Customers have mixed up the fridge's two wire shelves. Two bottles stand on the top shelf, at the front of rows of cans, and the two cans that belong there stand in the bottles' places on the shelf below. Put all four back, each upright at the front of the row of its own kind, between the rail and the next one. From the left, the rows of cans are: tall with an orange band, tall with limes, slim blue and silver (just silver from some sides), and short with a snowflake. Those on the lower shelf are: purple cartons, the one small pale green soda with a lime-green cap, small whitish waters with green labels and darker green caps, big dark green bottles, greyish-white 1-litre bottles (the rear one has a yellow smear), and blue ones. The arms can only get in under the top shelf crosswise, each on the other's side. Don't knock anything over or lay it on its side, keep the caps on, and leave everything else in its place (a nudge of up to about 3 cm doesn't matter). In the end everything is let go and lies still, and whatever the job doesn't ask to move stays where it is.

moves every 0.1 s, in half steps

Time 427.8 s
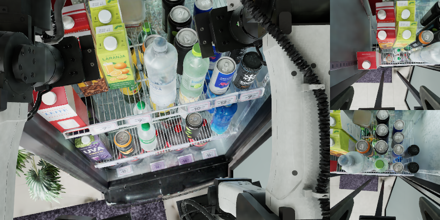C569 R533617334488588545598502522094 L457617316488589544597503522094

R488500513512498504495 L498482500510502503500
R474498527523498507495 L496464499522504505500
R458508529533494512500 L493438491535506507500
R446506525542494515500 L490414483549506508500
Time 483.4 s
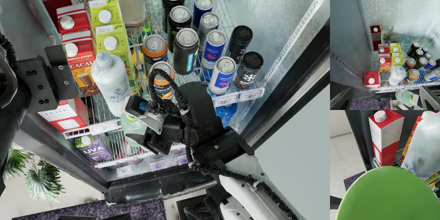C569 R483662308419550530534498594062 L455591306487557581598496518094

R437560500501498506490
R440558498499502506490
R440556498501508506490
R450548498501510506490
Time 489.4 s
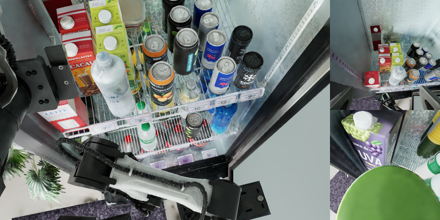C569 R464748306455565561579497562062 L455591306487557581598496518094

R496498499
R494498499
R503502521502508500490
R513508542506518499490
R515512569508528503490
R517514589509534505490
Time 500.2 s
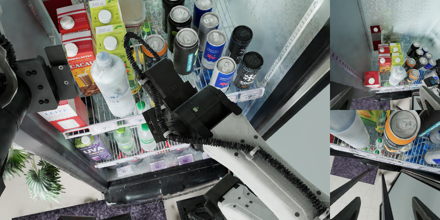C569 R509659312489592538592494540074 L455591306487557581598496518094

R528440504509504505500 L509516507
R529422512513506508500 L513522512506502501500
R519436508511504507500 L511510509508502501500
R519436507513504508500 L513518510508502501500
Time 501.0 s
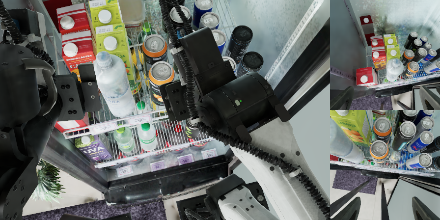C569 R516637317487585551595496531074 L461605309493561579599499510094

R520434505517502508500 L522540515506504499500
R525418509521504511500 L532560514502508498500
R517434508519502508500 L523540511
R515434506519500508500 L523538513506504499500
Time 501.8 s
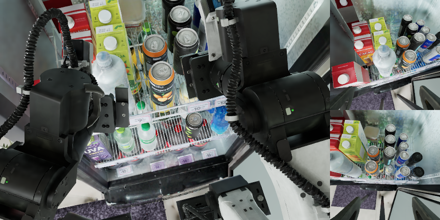C569 R524615321485573566597498523074 L471626311501566575600500499094

R514438514519500507500 L526540515508504497500
R520422519523502507500 L532558514506506497500
R510436515519498507500 L527540511504504497500
R508442515518498504500 L527538513506504497500
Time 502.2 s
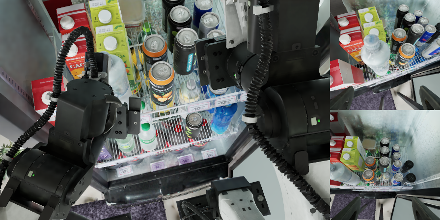C569 R529604322486566574598499520074 L475637311505568574600500493094

R510446515518498504500 L530540516506504497500
R516434516522502503500 L536564515502506498500
R512442514520500503500 L528554514
R509448511518500502500 L530552516504502499500
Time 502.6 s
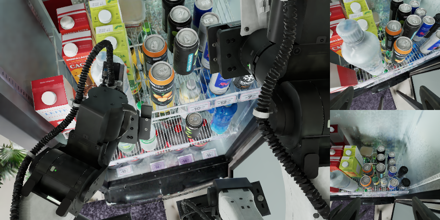C569 R532596324488560579599498516074 L481647312508569572599500488094

R510454513516500502500 L534554516506504497500
R512452516518502502500 L540566515504506499500
R506464513514500502500 L528548514504504499500
R501474508512500502500 L530544516506504497500
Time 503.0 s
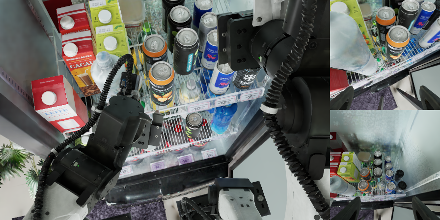C569 R535591325490556582599498513074 L486657312512570570599501483094

R497482508510500501500 L534546516509504495500
R499486508510502501500 L543564514506508497500
R499486506510502501500 L531546510506504497500
R499486506510502501500 L531540512509504495500
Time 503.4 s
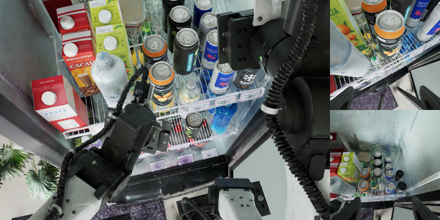C569 R535591325490556582599498513074 L491668312515571569597501478094

R499486508508502501500 L536540515511504493500
R499488510508502501500 L543562510508508497500
R499486508508502501500 L529546508506504497500
R499486508510502501500 L529540508508504497500
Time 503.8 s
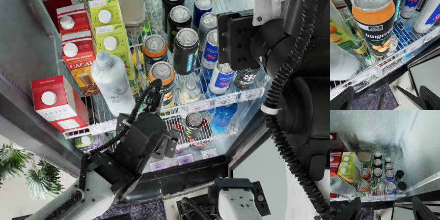C569 R535591325490556582599498514074 L496678312518572567596501473094

R501488510508502501500 L533540510511504495500
R501492510506502503500 L538564503506508499500
R501498508 L533576496504510502500
R501502504 L534568500508510503500
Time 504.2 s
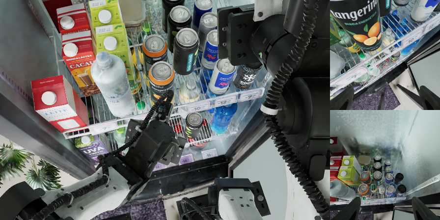C569 R535589326490553584599498513074 L500691311520574564594503467094

R502504502 L532548504510510501500
R500506500 L531548506512510502500
R498504500 L530552506512512502500
L524544503510510503500
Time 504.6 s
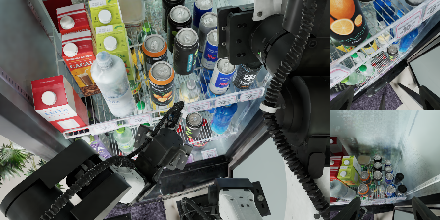C569 R535590326490553584599498513074 L504702310522575562592505461094

L528544506512510502500
L538542515516512500500
L537562513514512502500
L538564515516512502500
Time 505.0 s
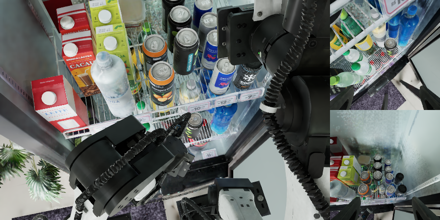C569 R535590326490553584599498513074 L507715308523577560589508456094

L536530521519508496500
L535530525519506496500
L533538524519506496500
L524540519516504500500
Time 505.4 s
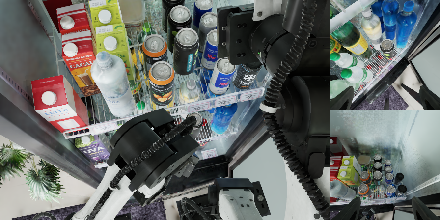C569 R535590326490553584599498513074 L512723310525574562588510453094

L514552514512502502500
L514554518514498500500
L514556520512498500500
L505566521510490499500
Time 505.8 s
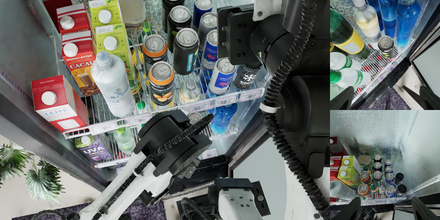C569 R535590326490553584599498513074 L513734312525572564588511453094

L503566527508484497500
L502574533507478495500
L495558522504480497500
L495560524502474498500
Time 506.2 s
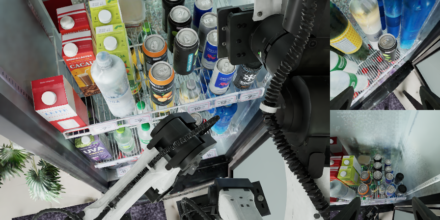C569 R535590326490553584599498513074 L515745316522570568591511459094

L496564528504468499500
L500580534502464500500
L496582528499464504500
L491576521499468506500
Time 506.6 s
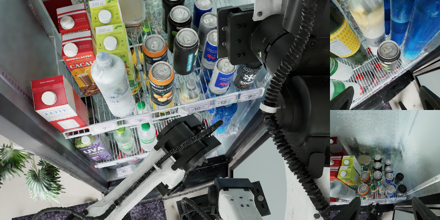C569 R535590326490553584599498513074 L521753324517565574596507472094

L490564515499472506500
L483552504497478508500
L482544500497482508500
L484538498497486508500
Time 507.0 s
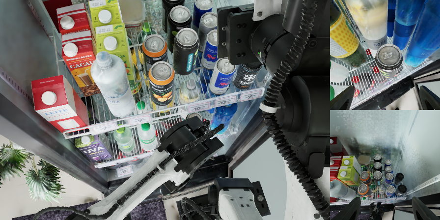C569 R535590326490553584599498513074 L524757328512564576598504481094

L488538498499488506500
L486536496499490508500
L485536494497490508500
L483534492497492508500
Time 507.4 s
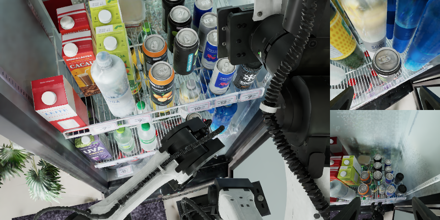C569 R535590326490553584599498513074 L526759330511562578599503483094

L485526490497496508500
L485520490497498508500
L483518488497500508500
L483518488497500508500
L483518488497500508500
L483518488497500506500
L483518488497500508500
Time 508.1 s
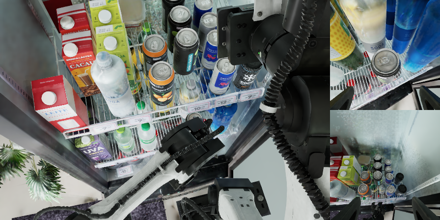C569 R535590326490553584599498513074 L526759331511562578599502484094

L485518488497500506500
L487514490497500506500
L491510493
L494504497
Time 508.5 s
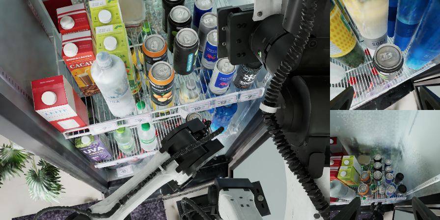C569 R535590326490553584599498513074 L525761330510563577599504484094

L496502498
L496502498
L496502498
L496502498
L496502498
L496502498
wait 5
L495514507500490502500
L490528515501480504500
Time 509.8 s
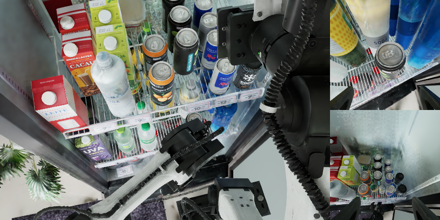C569 R535590326490553584599498513074 L524762330508563577599506485094

L502540533504476501500
L516540548507476495500
L521536557505484493500
L519532557501492494500
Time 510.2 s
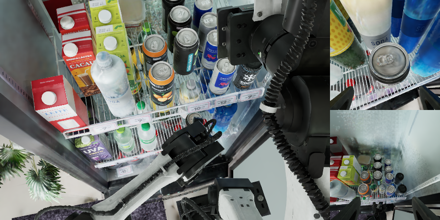C569 R535590326490553584599498513074 L527769335502561579599507492094

L509522543
L501520542498498498500
L501520540
L507520539497502496500
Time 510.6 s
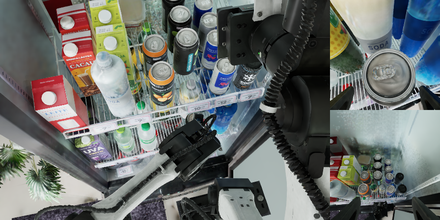C569 R535590326490553584599498513074 L527772340500560580600507494094

L509516537497502494500
L510510534499502492500
L510508532499502492500
L508506529499502492500
